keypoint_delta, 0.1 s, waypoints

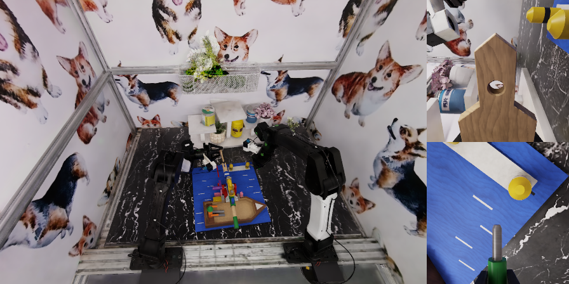R 205 764 515, -19 98 -3, 73 16 67, 12. L 25 776 624, 99 -1 16, 2 100 -5, 43. Camera 863, -1 75 66, 100 2 0

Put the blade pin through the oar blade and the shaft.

R479498511490494496461491488 L500500501499455501501542496
